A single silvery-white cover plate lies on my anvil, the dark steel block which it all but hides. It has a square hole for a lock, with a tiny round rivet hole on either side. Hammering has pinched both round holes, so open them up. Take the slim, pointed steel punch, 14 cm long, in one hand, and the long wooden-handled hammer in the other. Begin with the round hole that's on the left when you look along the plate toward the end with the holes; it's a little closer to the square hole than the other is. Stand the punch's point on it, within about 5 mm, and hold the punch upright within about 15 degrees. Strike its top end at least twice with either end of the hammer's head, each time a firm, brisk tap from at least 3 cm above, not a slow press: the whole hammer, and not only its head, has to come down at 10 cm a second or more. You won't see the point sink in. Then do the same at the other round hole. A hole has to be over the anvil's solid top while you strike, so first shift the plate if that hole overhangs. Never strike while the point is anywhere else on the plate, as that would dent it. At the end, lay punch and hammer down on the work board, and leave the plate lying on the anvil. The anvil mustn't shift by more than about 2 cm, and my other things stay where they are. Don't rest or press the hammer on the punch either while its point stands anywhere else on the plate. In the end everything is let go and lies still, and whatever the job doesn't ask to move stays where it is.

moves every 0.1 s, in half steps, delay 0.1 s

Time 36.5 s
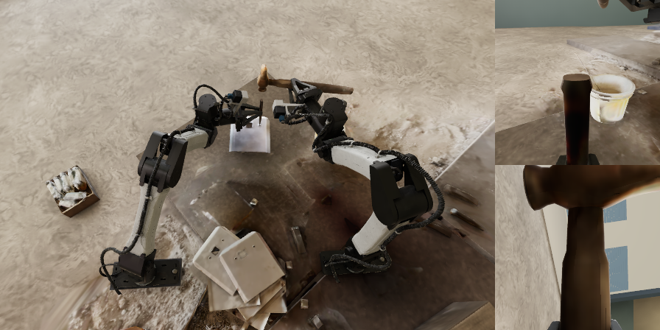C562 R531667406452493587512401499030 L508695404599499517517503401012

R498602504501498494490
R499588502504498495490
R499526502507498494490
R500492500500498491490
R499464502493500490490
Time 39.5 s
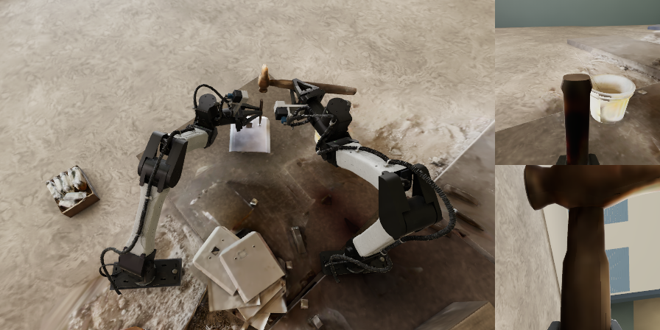C562 R531660398450496586511401502030 L508695404599499517517503401012

R485534420470490493490
R487552428467492495490
R488562431463492494490
R492548452471494495490
R493544459475494497490
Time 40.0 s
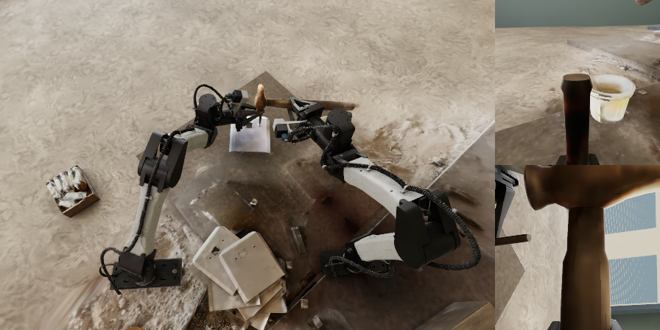C562 R528667385445512583507402519030 L508695404599499517517503401012

R495540464478494499490
R494540462478492499490
R493526468483494499490
R491520472487492499490
R490514475489492499490
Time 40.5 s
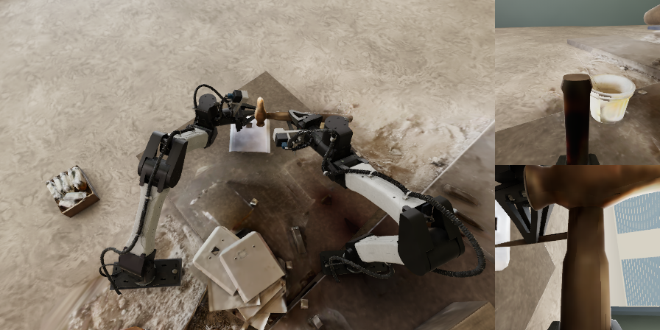C562 R529675381445521581506405529030 L508695404599499517517503401012

R491516476489490499490
R489516477488490501490
R489516477488490501490
R490516478489490499490
R491518481489490499490
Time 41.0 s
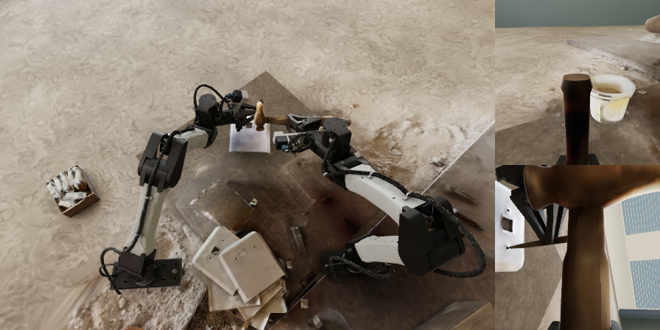C562 R528678379444525579506406534030 L508695404599499517517503401012

R491516481489492499490
R492512483491492500490
R494508484492494498490
R493506486494494499490
R495506487494494499490
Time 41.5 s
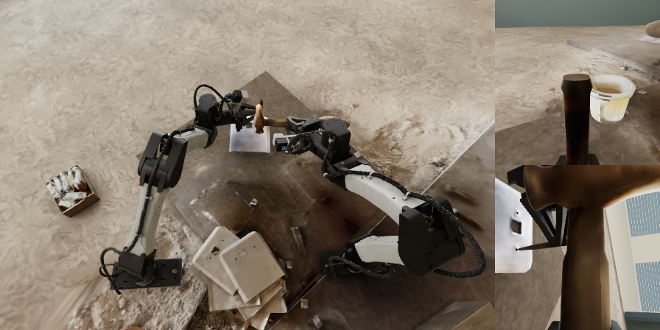C562 R528679379443527578506407536030 L508695404599499517517503401012

R495504487496494500490
R494502489496494500490
R495498491
R498496495
R499494497
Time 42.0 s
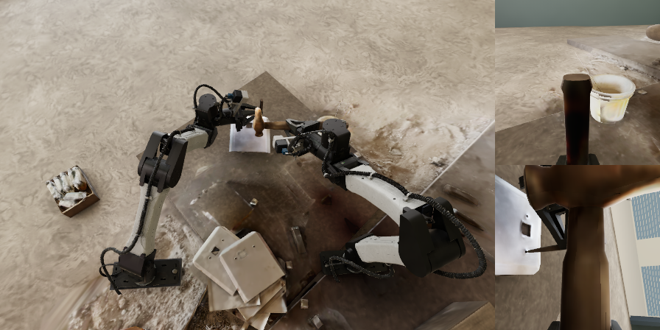C562 R527681377441529575504408539030 L508695404599499517517503401012

R500494500
hold
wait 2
R510494487 L501470498
R520492472 L501440498
R527492457 L498412499
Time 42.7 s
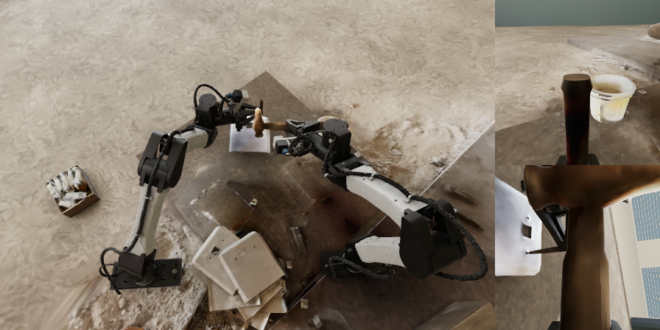C562 R528679375440528575505408538030 L508695404598501518518501402012

R521500464 L499406497
R525508470492514498490 L490384489513502495490
R530518474484528497490 L484362482521502492490
R536522475478542496490 L476358476521498492490
R540522477473552496490 L470364470519494493490
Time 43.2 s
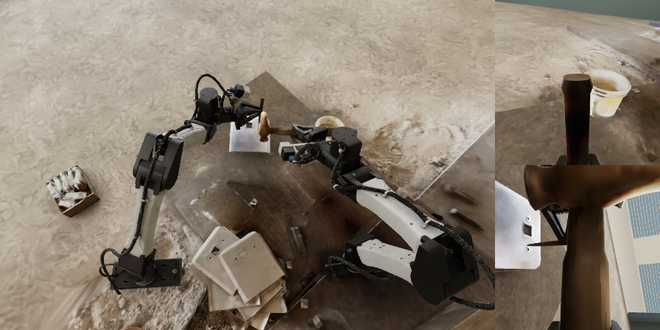C562 R531675367444528578509408539030 L507691402598508518518489402012

R545526484471558495490 L467386471510490498490
R553524490471564495490 L467406476504484502490
R558510494475568497490 L465418479498482504490
R558492494479570501490 L463424480498480504490
R560482495485570504490 L462426478497480505490
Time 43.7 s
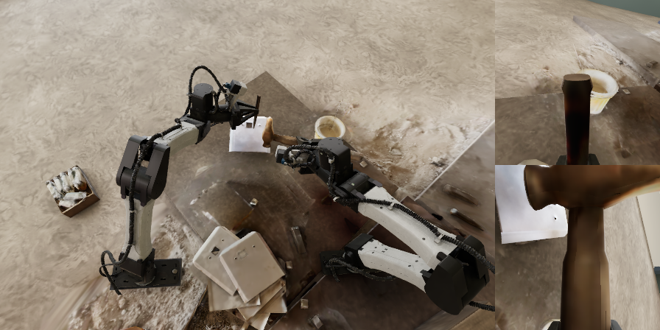C562 R535681360468545583520417552030 L502685395595518524528478406012

R561482493485572504490 L460428477497480505490
R563490492483572503490 L461430475497480505490
R564498490481572502490 L461432475499482506490
R564512490479572501490 L461438475498482508490
R564522486478570499490 L462440473498482510490
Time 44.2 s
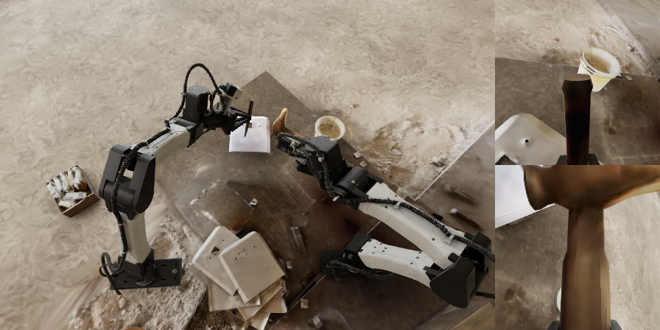C562 R540676357491551585546426549030 L495685387589534530542466415012

R566524482479570497490 L460446472498482510490
R567520480479570497490 L461448471498482510490
R568516481482568496490 L461454471498484510490
R569516479484568497490 L463456471497484512490
R570518478485568495490 L463460470499486513490
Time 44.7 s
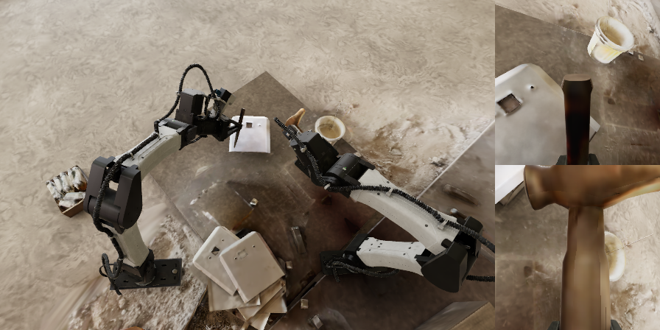C562 R545678354511563577570440539030 L487686378579552533556461427012

R571520476486566493490 L463464470499486513490
R573520477486566491490 L463468470498486514490
R575520476485566489490 L465472470498486514490
R575520478487564490490 L466474473498488514490
R579520477487564490490 L466476473499488515490
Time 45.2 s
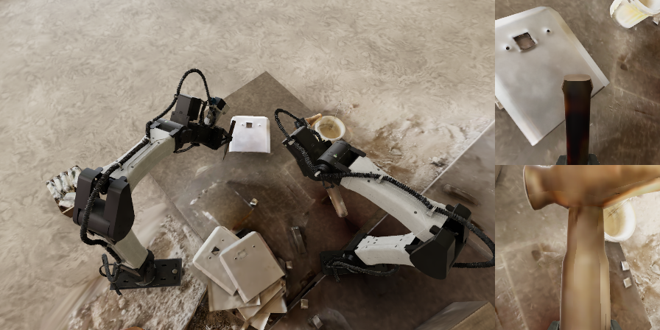C562 R548681352525572565587454517030 L479690369566569529569461439012

R580524476487562490490 L467480476499488515490
R577524472485562491490 L467482476499488515490
R571526471485560491490 L468484478499488515490
R571528471484558492490 L469488481499488515490
R570530469485558491490 L469492481499488515490
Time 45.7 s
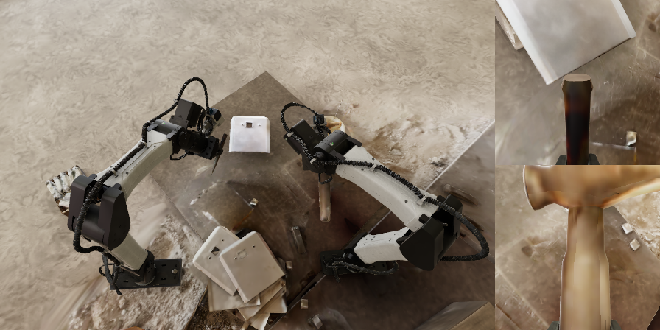C562 R553684351534578552594469486030 L471695360550584522579467448012

R571530467485558491490 L471494482499488515490
R568532468485558491490 L470496484499488517490
R568532468485556491490 L474498485500488518490
R569534466486556491490 L473502487500490520490
R568538463487556490490 L473508487500490520490
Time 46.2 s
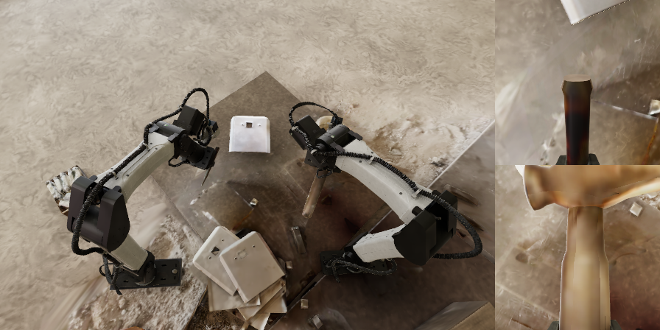C562 R558688352536583541588485454030 L464700351533593513586476454012

R567544461485556489490 L472514489497490521490
R568552459484556488490 L472522489496488522490
R567562456482556487490 L476528491495490524490
R567564456484556488490 L476538491493490525490
R562564458486556487490 L477548493489490528490
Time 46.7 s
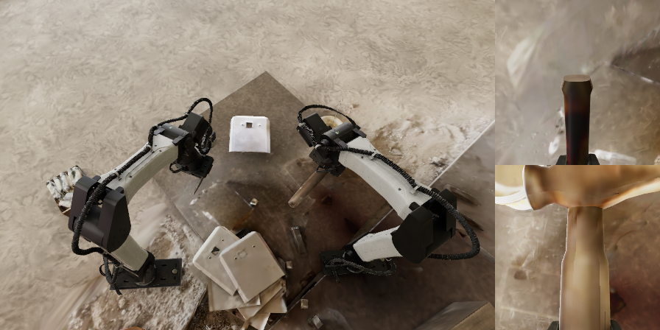C562 R562693351537587533569498428030 L459704345516599506590488457012

R562564458489556486490 L477552493489490528490
R559566459489556486490 L474552494494492522490
R560568457489556486490 L471552495501492512490
R560578457485546484490 L477554507506492505490
R561586456483536481490 L493556525512492499490
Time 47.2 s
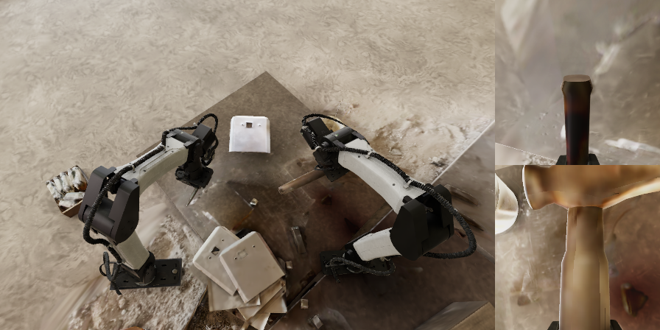C562 R566702352537589528542511410030 L453715337498600493591498458012

R561598456480524477490 L509552542519494493490
R557602458476514476490 L514556542518494491490
R552580460476508476490 L513542539517494492490
R549572461476504476490 L513530539517494492490
R547564460476502476490 L514520540518494491490
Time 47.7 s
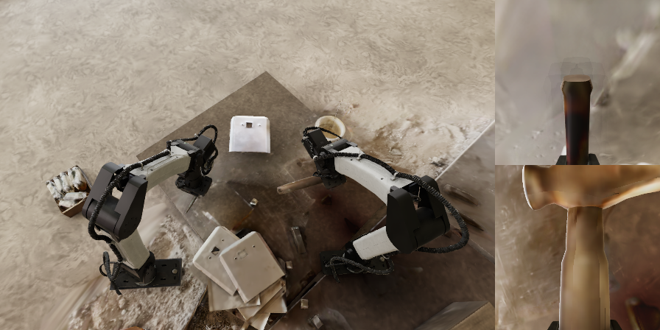C562 R568716352538589525533513406030 L452724337498600494591499458012

R549568457474502475490 L512518536515492492490
R550564450471502473490 L509518533514492493490
R550556450471500473490 L510516531514492493490
R548548450471500473490 L510514531514492493490
R551546447472500471490 L509512533512492493490
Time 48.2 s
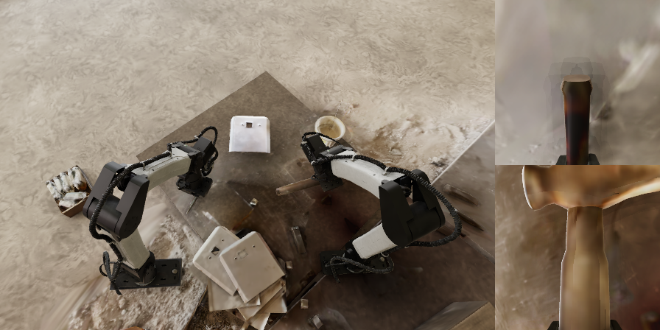C562 R568723353537589527532515406030 L452726337498600495591499458012

R552546445470500470490 L508510535512492493490
R554546441469500472490 L509512533512492493490
R554544441467500471490 L510512531512494493490
R552542441467500471490 L510512531512494493490
R552536441468500469490 L510510531511494494490
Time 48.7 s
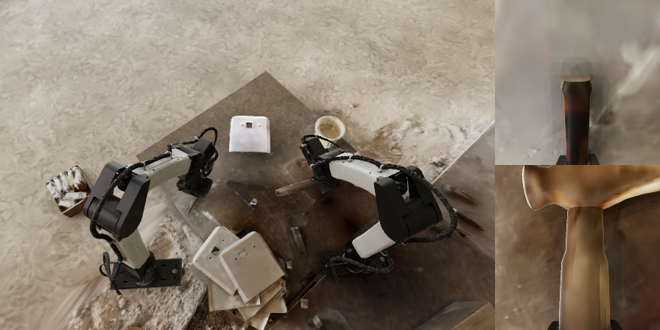C562 R568727354537589527532515406030 L452727337499600496591499458012

R553532439468500469490 L510510531511494494490
R553530439467500471490 L510508531511494494490
R554530437467500471490 L509506533512494493490
R554530437467500471490 L509504528511494494490
R553530439467500471490 L507504523509494495490
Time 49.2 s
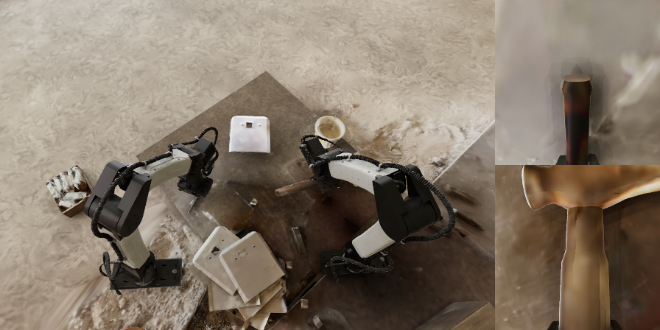C562 R568727354537589527532515406030 L453727339500600498591499459012

R550528440469500472490 L504504515506496496490
R542520443471500477490 L500502509
R537512449475502482490
R532506455479502484490
R526502459480500486490
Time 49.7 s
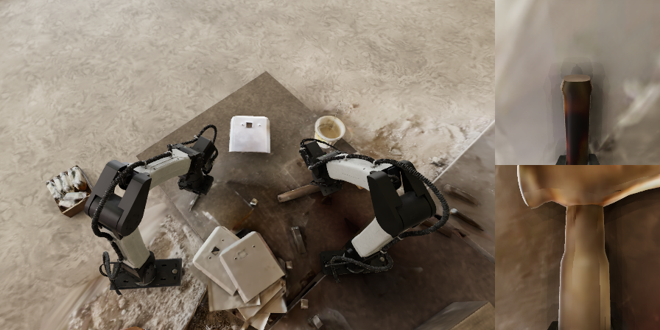C562 R572730351543588523533508406030 L453728341502600501592499461012

R523502460482500487490
R522502462482500487490
R522502462482500487490
R520500467485500489490
R514500475488498492490
R509498486494498495490
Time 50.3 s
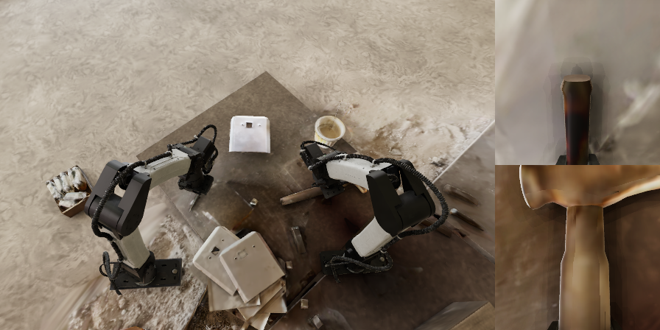C562 R575731347547587516531500405030 L453728341502600501592499461012

hold
R497496507
R495498511
R494498513
R494498513
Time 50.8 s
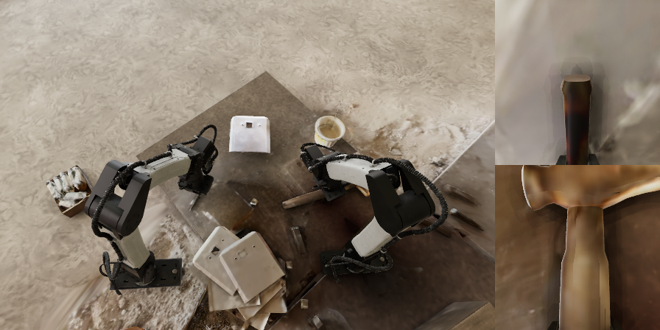C562 R576731345549586513532497405030 L453728341502600501592499461012

R494496513
R492498512
R492498512
R492498512505500503537 L501498498500500500526
R493498510505500503537 L501498498500500500526
R493458510505500504530 L501458498500500500520
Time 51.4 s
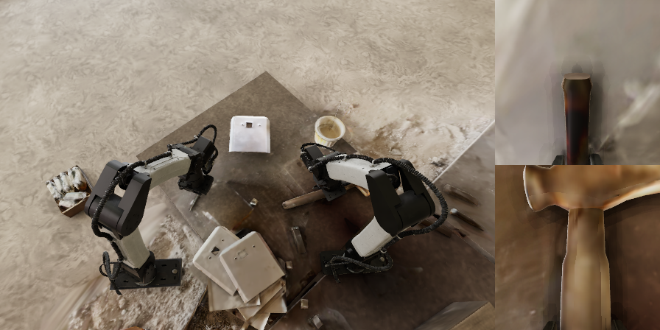C562 R576731345550585514533496406064 L453728341502600501592499461036

R489420508503500508500 L501418498
R489380506503500508529 L502374501500500500540
R493360497499502506529 L505344509504500497540
R499370479492502503515 L502350501503500499539
R504386469487502500500 L493368486496500503519
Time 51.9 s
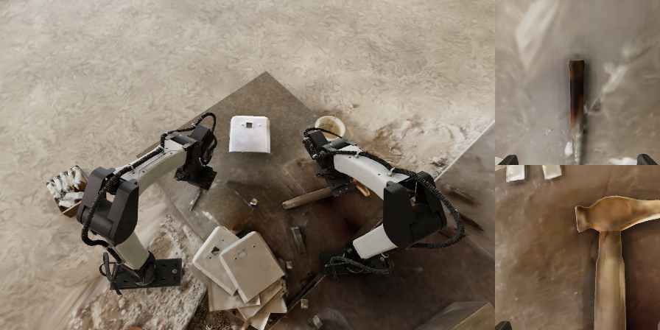C562 R574710351548585521533505406093 L455708344503600504592499461084

R506430463485502499500 L490416478492500503510
R506464463486502502500 L490454478492500503500
R502488468488502503500 L491478481495500502500
R498494477491502505500 L495482491
R494494484495502506500 L499482497
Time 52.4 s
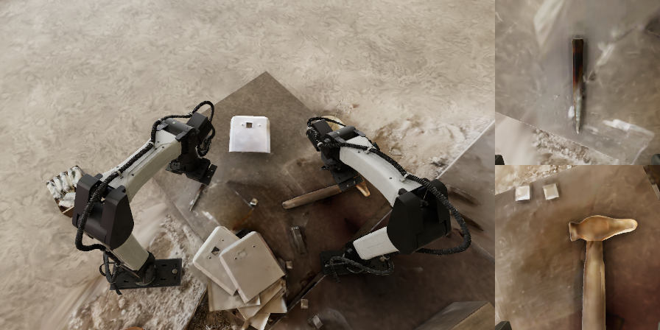C562 R576702348550585516533499406093 L453700341501600499592499461093

R493494488497502507500 L500482500
R493494492498502508500 L503482504
R492496494501502507500 L502484505
R493500497501502507500 L502490505
R495502497 L501496503
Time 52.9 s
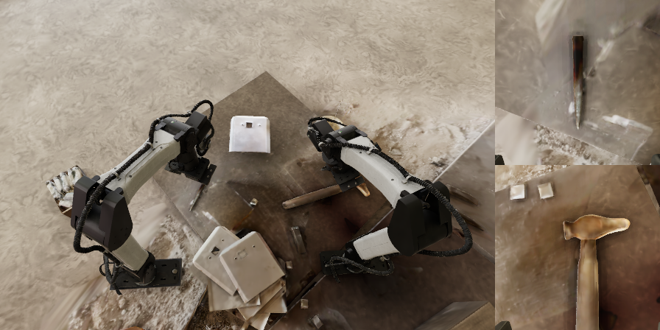C562 R575701347549586516533498406093 L453698341501600501592499461093

R496504498
hold
hold
hold
hold
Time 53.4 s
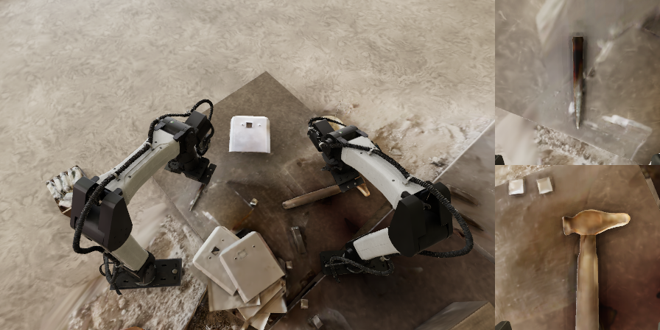C562 R575701346548587515533498406093 L453698341501600501592499461093

hold
hold
hold
hold
hold
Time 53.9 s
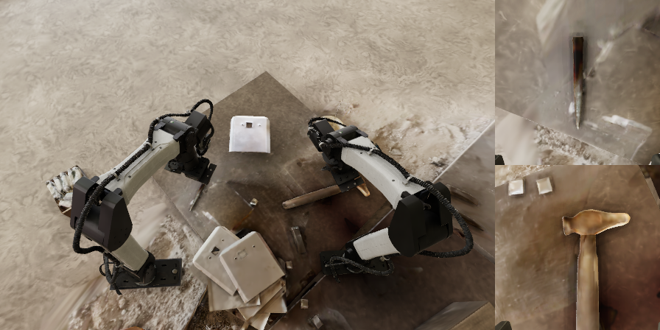C562 R575701346548587515532499405093 L453698341502600501592499461093

hold
hold
hold
hold
hold
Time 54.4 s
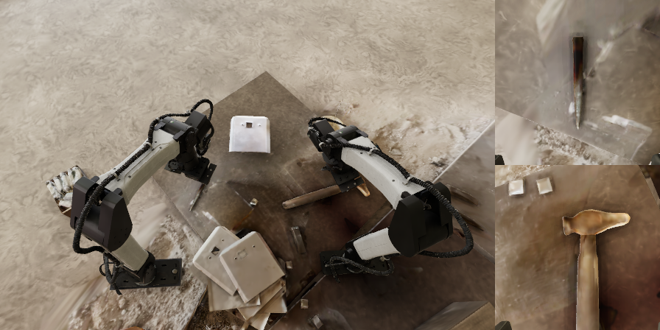C562 R575701346548587515532499405093 L453698341502600501592499461093

done
